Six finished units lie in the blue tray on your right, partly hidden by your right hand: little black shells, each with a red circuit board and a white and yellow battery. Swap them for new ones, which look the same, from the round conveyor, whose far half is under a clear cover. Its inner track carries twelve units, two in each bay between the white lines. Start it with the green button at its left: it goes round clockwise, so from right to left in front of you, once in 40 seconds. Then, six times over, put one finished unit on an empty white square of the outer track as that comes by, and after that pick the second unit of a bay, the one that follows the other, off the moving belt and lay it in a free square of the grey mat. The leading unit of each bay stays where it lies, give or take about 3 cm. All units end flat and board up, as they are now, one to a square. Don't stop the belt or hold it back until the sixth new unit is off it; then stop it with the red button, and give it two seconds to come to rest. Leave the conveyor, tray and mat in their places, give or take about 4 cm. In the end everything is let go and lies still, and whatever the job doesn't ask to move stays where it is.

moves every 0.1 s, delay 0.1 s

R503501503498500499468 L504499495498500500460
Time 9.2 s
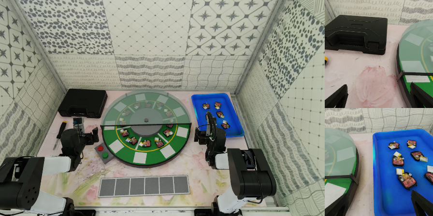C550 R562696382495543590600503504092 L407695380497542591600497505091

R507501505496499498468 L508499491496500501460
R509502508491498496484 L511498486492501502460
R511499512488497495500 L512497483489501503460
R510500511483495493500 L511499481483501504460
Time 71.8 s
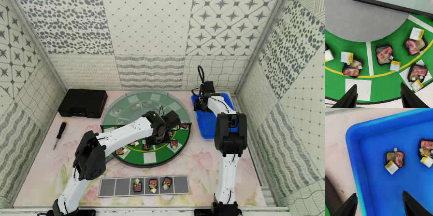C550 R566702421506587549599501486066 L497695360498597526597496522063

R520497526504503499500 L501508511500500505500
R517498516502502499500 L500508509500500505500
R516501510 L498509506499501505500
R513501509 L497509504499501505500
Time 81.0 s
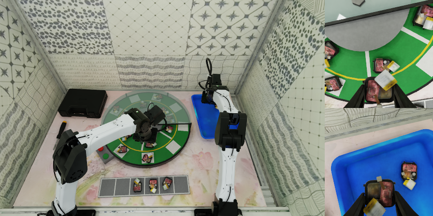C550 R576698432510585551598501480043 L485690361504597525599500484042

hold
R496498495500499500490 L496502494
R492497490 L493502489
R486495479499497500490 L487504478500498500490
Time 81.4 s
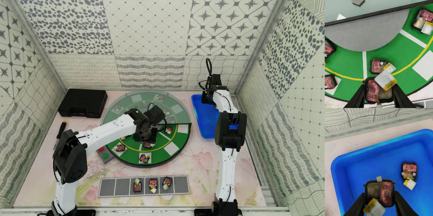C550 R576698433510585551598501480043 L485691361504597525599500484042

R478485474501496500490 L483500472
R472474473504494500490 L483498466502496498490
R470469475506493500490 L484498466502495498490
R471472474506492500490 L483502466502494498490
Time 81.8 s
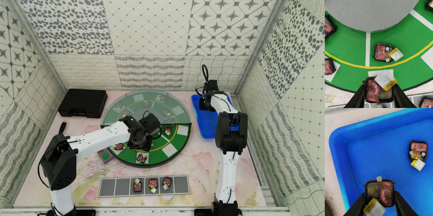C550 R572703423508589546598500483043 L479693353502597523599502484042

R472479472505491500490 L482505467502493499490
R472484471503489500490 L481507466502492499490
R471485471503487501490 L481507467502491499490
R470485471503485501490 L481507467502491499490
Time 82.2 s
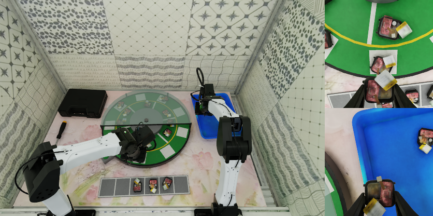C550 R562698411505588548600499491043 L473695339502597524599501488042

R469486469503483501490 L480508467502490499490
R467486469503482502490 L480509467502491499490
R467488469503480502490 L479511467502491499490
R467489468504480502490 L479513468502491499490
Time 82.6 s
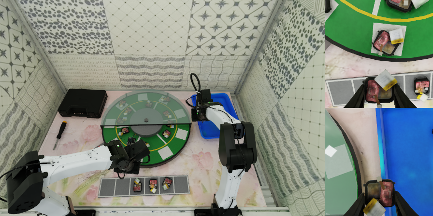C550 R554697401498588547600500505043 L467698328501597524600501493042

R467490467504481502490 L479514468502492500490
R466490467504482502490 L480516470502493500490
R466490468504483502490 L480517471502493500490
R467492468504485503490 L484521479502493500490
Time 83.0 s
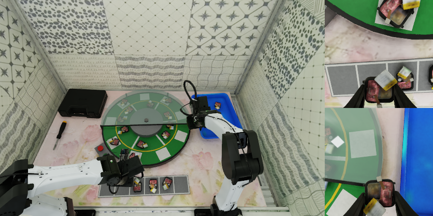C550 R545696390490587547598500522043 L461703317500597525600500497042

R468495467503487503490 L488523487501494500490
R469499467503489502490 L493522495501495500490
R469501467503490502490 L496519498502496500490
R470504468503492502490 L498516499502497501490
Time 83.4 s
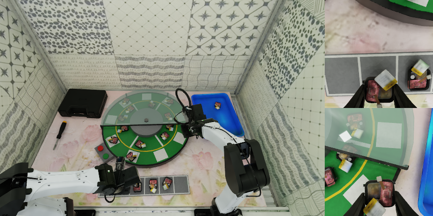C550 R536697379483587547594500534043 L458709312501597525600499500042

R473505470503494502490 L496515499
R479508478503497502490 L495512500
R486510485503499502490 L494511500
R492511493503502502490 L494509499500499503515
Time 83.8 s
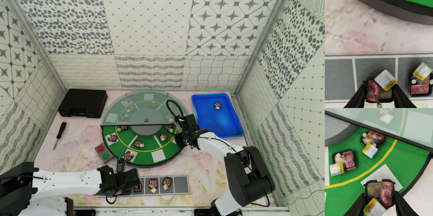C550 R528701369479587545591501542043 L459712312502596526600497501042

R495510496503503502490 L493509499500499503515
R494507497503504502490 L493501500500499503512
R493507495502505502490 L494495500500499504500
R493507494501506501490 L495488501500499504500
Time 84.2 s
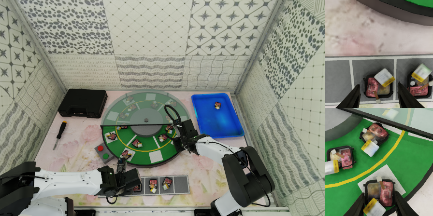C550 R526705367479585548592500540043 L460713313503596527600497501055

R493508492500507501490 L497482502500499503500
R495507492500507501515 L498479504500500503500
R495507491500508501515 L496479505500501504500
R495498494500508500512 L497483508499503505500
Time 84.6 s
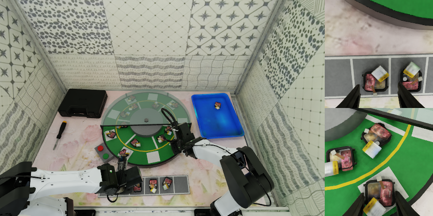C550 R524706365480585549593501536045 L461709313503596527600497501055

R493489496500508500500 L497486511499505505500
R495478499499508500500 L499489513498508506500
R496467501500508500500 L501493513497510506500
R504468506500508500500 L503495512496513507500
